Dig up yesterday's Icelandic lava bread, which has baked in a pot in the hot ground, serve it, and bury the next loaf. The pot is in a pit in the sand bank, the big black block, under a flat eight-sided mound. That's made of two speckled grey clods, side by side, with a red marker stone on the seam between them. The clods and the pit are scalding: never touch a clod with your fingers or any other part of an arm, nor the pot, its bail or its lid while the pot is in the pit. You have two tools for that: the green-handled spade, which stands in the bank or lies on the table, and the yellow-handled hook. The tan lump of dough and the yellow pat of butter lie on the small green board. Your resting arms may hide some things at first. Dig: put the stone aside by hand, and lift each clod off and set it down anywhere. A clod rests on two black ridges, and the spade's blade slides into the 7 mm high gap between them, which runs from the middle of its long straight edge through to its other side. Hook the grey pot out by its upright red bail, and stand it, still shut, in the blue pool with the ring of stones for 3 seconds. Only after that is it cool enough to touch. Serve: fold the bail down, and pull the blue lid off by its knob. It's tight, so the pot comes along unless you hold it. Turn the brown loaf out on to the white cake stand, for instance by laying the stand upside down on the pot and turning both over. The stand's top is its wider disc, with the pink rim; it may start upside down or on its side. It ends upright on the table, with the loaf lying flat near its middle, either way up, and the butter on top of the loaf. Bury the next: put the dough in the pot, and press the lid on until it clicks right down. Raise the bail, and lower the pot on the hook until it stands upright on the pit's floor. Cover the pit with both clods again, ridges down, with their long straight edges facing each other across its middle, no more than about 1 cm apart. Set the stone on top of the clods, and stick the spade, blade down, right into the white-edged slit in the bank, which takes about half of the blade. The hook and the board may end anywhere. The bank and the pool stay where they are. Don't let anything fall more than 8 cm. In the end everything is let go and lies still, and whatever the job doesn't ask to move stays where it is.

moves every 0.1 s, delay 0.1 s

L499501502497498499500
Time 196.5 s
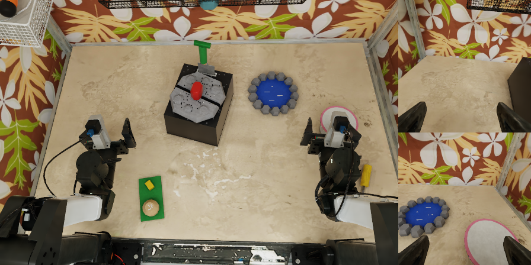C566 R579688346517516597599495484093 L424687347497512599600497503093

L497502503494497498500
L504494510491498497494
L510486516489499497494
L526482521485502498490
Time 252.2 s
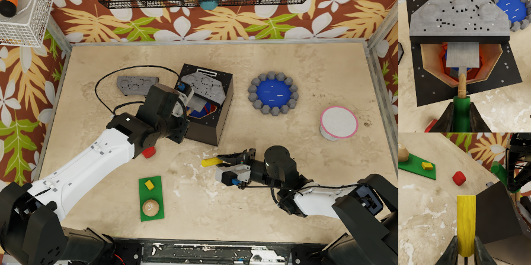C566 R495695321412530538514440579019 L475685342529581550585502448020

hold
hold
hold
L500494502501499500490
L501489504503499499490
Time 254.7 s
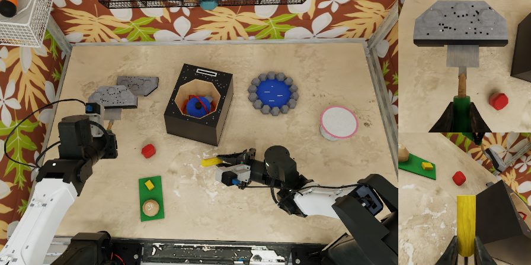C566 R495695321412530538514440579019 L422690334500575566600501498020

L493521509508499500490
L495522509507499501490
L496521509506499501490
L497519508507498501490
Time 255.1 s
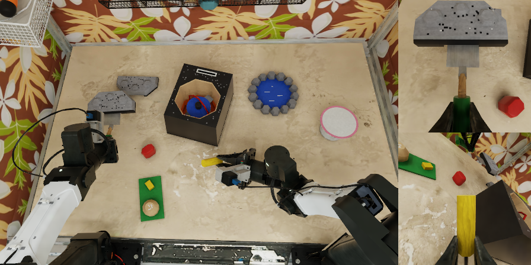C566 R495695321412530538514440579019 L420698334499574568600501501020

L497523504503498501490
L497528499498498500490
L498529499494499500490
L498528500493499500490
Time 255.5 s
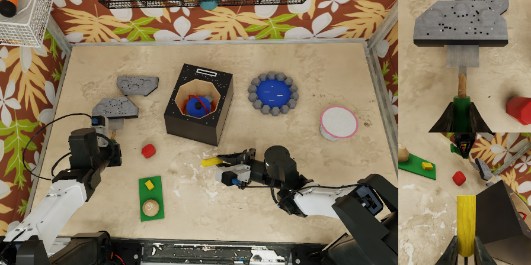C566 R495695321412530538514440579019 L419708333498577564600501501020

L499523504494499500490
L498517509497499500490
L498509511499499500490
L498505510500499500490
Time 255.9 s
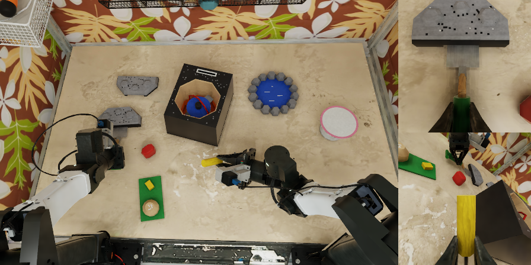C566 R495695321412530538514440579019 L419715333498582557600501501020

L499505504
L499504500
L499504498
L499504498
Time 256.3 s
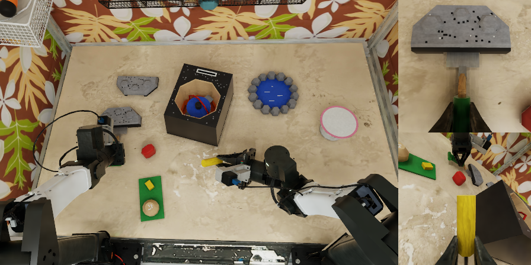C566 R495695321412530538514440579019 L419715335498582557600501501020

L499504498
L499504498
L499504498
L499504498
L500503497
L500503497
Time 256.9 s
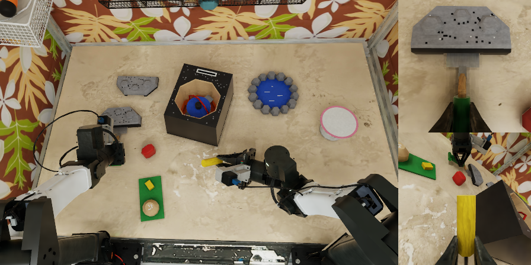C566 R495695321412530538514440579019 L419716335498582558600501501020

L500503496
L500503496
L500503497
L500503497499500500533
L500503497499500500533
L500503497499500500527
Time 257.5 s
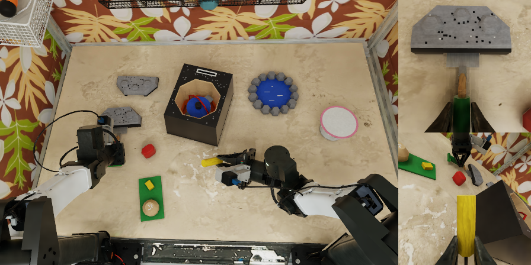C566 R495695321412530538514440579019 L419716335498582557600501501038

hold
hold
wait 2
L501491495503500500500
L501483490506499500500
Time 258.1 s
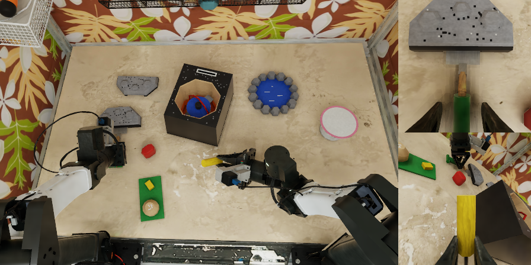C566 R495695321412530538514440579019 L419717334498582557600501501052

L504471488511500499500
L507462491514500497500
L527467488507505492500
L546477482498511487500
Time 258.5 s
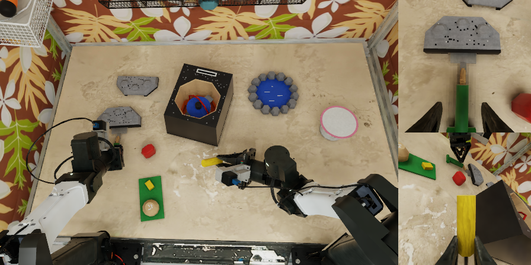C566 R495695321412530538514440579019 L419708332498575566600500503052

L568483478491519482495
L579479479490523480495
L583471479490526478495
L583468476490527478500
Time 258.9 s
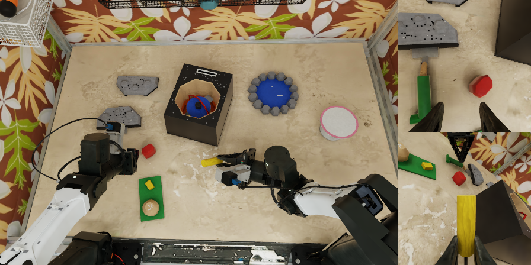C566 R495695321412530538514440579019 L441702325525578558597483481047

L580467470487527478500
L579468465485528478500
L580466465485529478500
L580464465485530477500
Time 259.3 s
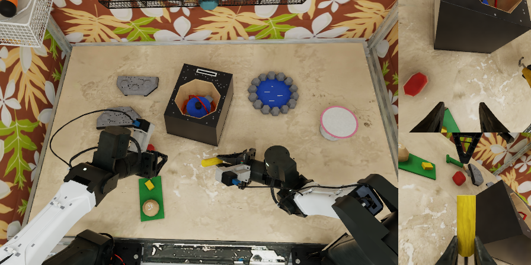C566 R495695321412530538514440579019 L465692316554576537582461459046

L572473476489526482500
L563482486494521488500
L541489493497513493500
L524488498500507494500
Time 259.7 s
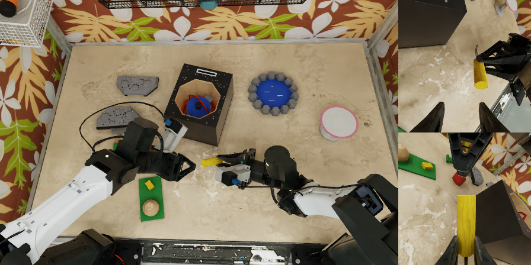C566 R495695321412530538514440579019 L481689309567572516568448448046

L513484501503503494500
L509484503503502495500
L509484502503503495500
L508485501503503496500
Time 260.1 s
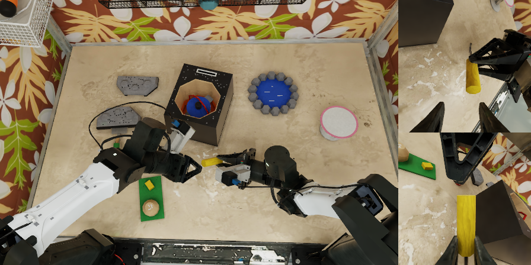C566 R495695321412530538514440579019 L484689308569571513566446447046

L507487501503502496500
L505491500502502497500
L502495500
L501496500
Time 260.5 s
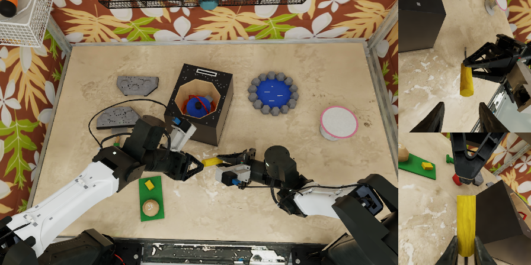C566 R495695321412530538514440579019 L486687309571569513563445446046

L501496500
L500497501
hold
hold
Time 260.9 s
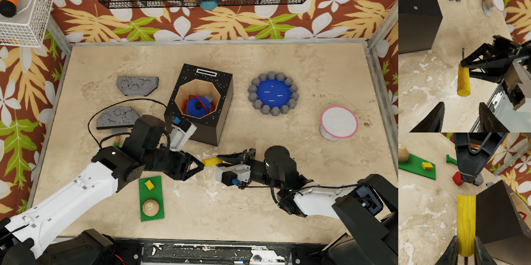C566 R495695321412530538514440579019 L486686309572568513562444445046

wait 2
L508506503498502502500
L516511506496503503500
L520516508495504504500
L519521507494504505500
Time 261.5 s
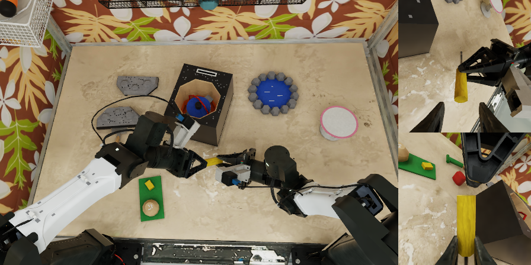C566 R495695321412530538514440579019 L489686311572569511562444444046

L516520506494503505500
L515518507495502504500
L509514504496501504500
L503512500497500503500
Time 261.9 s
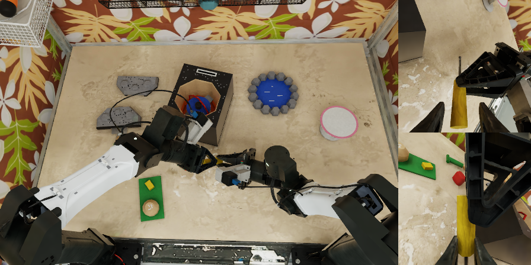C566 R495695321412530538514440579019 L495689313570571505561444444046

L500509499498500503500
L499509499498500503500
L499509499498500503500
L499509499498500503500
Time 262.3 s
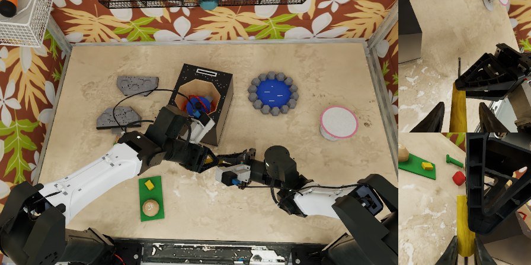C566 R495695321412530538514440579019 L495690313570571505561444444046

L498509498498499503500
L498507499
L498505499
L498504499
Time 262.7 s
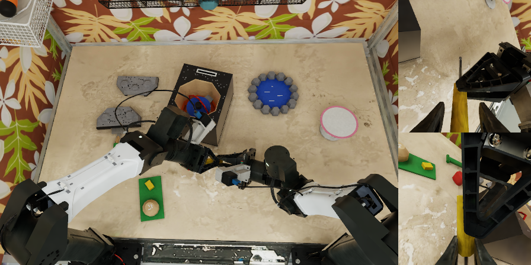C566 R495695321412530538514440579019 L496691313569572504562444444046

L498504499
L498503499
L498502499
L499502499
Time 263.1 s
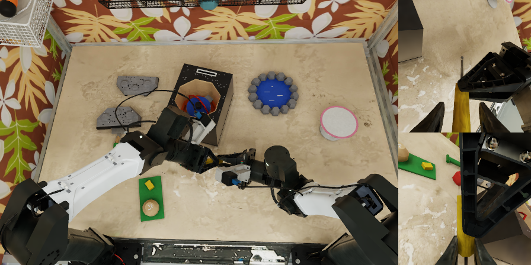C566 R495695321412530538514440579019 L495692313568573504563445445046

L499502499
hold
hold
hold
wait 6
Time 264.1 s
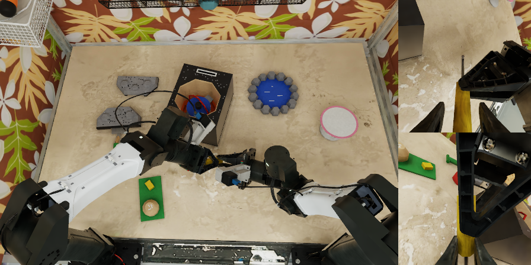C566 R495695321412530538514440579019 L495692313568573504563445445046

hold
L500499500500501499460
L500499500500501499460
L500499500500501499475
L501500499500501500482
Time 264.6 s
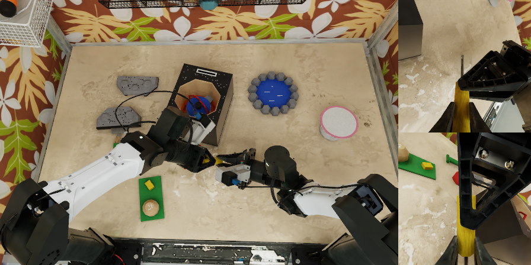C566 R495695321412530538514440579019 L495692313568573504563444445019

L501500499500501500482
L501500499500501500482
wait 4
R500499500500500500528
R500499500500500500528
R500499500500500500524
L500497501
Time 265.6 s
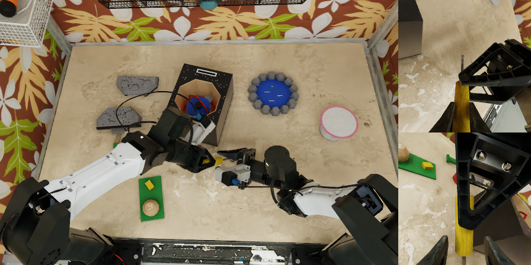C566 R495696321412530538514440579046 L495693312567574503563445445019

L501496501
L501496501
L501496501
L501496501
R510500490499497498500 L501496501
R520501481497494497500 L501496501
R531499481496497497500 L501496501
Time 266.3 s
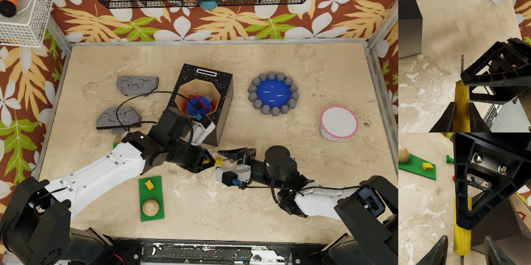C566 R497694320412529537513439578046 L495693312567574503563445445019

R536501485494501497500 L501496501
R541509503483512495500 L497488498499500501490
R545516518472522494500 L493480495498499504490
R549517529466529495500 L494461498498500505490
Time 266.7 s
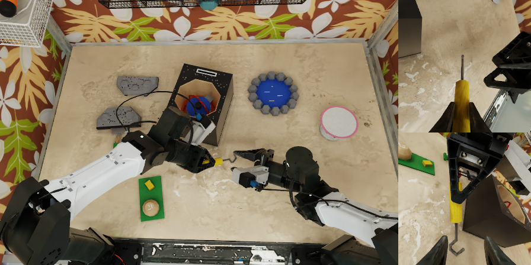C566 R510691321417533544521444580046 L495691312567574502563444446019

R551512534464533496500 L495449502499500506490
R553506533465535497500 L491442510502500509490
R554503529466536498500 L485445512503500514490
R555502524467537499500 L472462522506501522490
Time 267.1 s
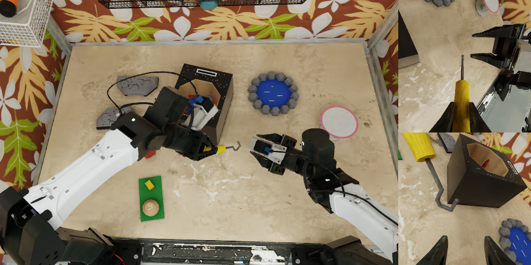C566 R525690332432546557545464582046 L496672316567574505563447443019

R556501520468537500500 L462480533509502530490
R556499517469538501500 L447502544511504539490
R556496515470539501500 L436513548512506546490
R555495514471540501500 L439513540509506541490
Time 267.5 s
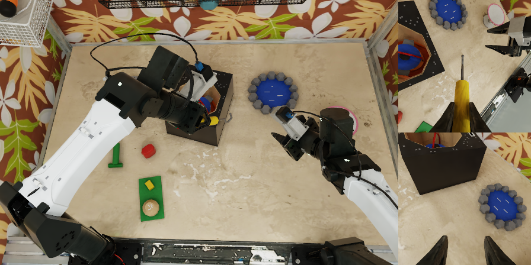C566 R545684342456561566576486563046 L489658332548586518570474433019

R555497513471540501500 L447510531506505535490
R555498514473542501500 L460507522504504525490
R555497515474543501500 L471504520504502518490
R555496513476544500500 L480512516501500513490
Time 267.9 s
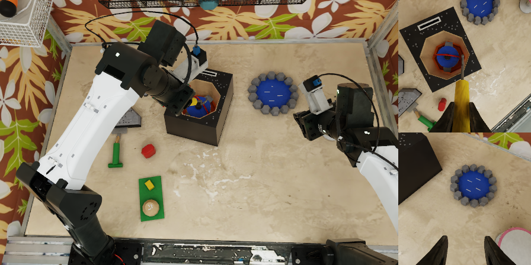C566 R559679348477573565593497536046 L479656341530592524570496429019

R557494512477545499500 L486519514499499510490
R551490509483537499500 L490530509495498509490
R544485507488529500500 L492537507492498509490
R529493499492518500500 L493542507490498509490
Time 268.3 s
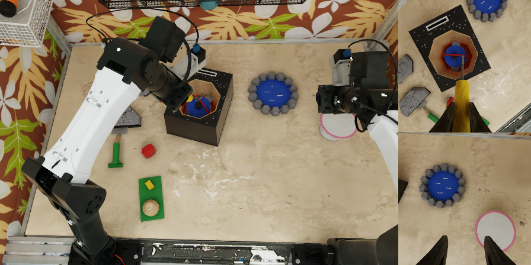C566 R576671355501582558600502495046 L477659344524594524570500428019

R517501495493510500500 L494545507489498509490
R508510493493505500500 L493536506491498508490
R505510495494503499500 L492525503494498507490
R505508498496503499500 L491516501496498506490
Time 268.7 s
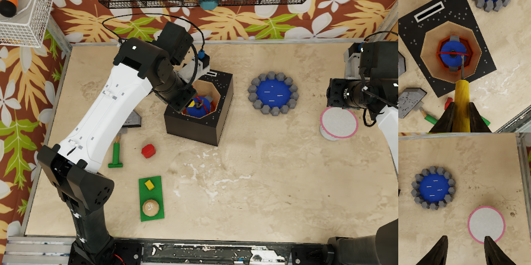C566 R579670354504583555599502489046 L478667345521596518570498428019

R505507500497503499500 L491512500497498505490
R504505501498502499500 L491512500497498505490
R503503501 L491512500497498505490
R502500501 L491512500497498505490
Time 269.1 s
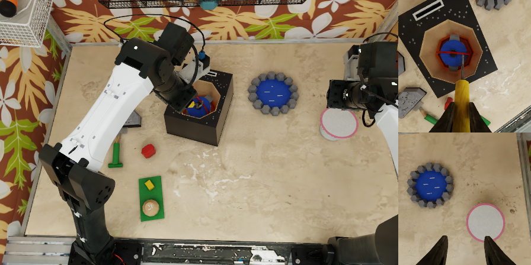C566 R580672353506585552599501487046 L477667345520596517570499428019

R501498501 L493511500497498504490
L496509500498499503490
L498504500
hold
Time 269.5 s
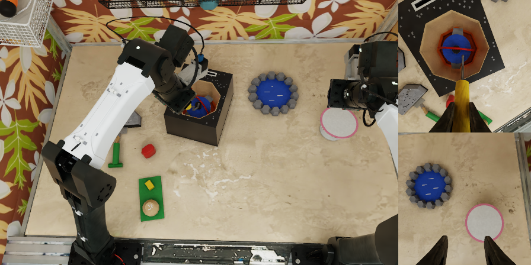C566 R581671353507585553599501486046 L475670345515598515571500429019

hold
hold
L501498500
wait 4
L502505503499500500490
L504512505498500501490
L505519506496500502490
L506522508496500502490
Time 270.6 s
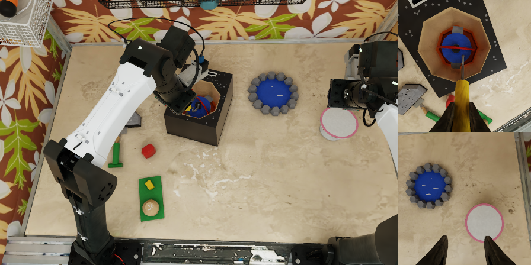C566 R581671353507585553599501486046 L475673346514598513571499429019

L505514506
L503504504
L507497507502500498490
L511495511504501498490
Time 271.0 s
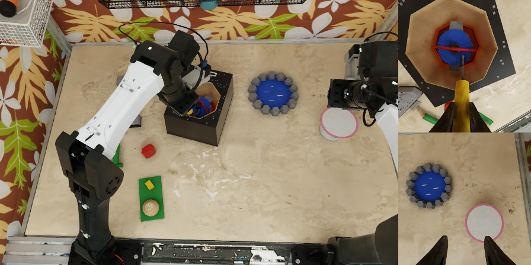C566 R581671353507585553599501486046 L476678346512599509571498429019

L514496515504501497490
L515500514503501498490
L512501510
L508501504
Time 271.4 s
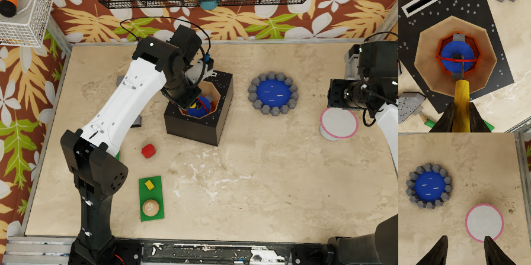C566 R581671353507585553599501486046 L479677351514598513571499429019

L504494501502501498490
L503487499504501498490
L501482501505500497490
L499478503506499497490
L496474506508498496490
L496470509509498495490
L496471508509498495490
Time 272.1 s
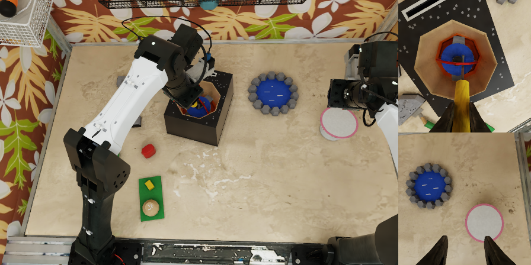C566 R581671353507585553599501486046 L479677352515598513571499429019

L497473508508498496490
L498476506508499496490
L499477505507499497490
L499480503506499497490
